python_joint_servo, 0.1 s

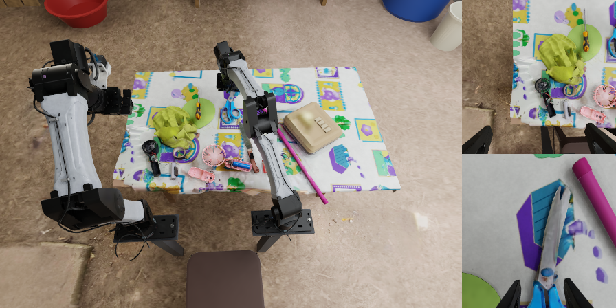R joints 18 153 147 -65 8 22, 565 -74 56, 35 -3 -93, -11 -99 -1, 44. L joints 12 76 97 -83 6 11, 278 270 312, 47 -1 -88, -1 -100 1, 95. Camera -190 -35 885, 47 -3 -88, -5 -100 1
right.servo_j([0.316, 2.669, 2.568, -1.129, 0.136, 0.391])
right.gripper.move(0.044)
left.servo_j([0.215, 1.335, 1.685, -1.443, 0.111, 0.184])
left.gripper.move(0.095)

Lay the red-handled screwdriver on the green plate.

right.servo_j([0.314, 2.444, 2.381, -1.211, 0.130, 0.359])
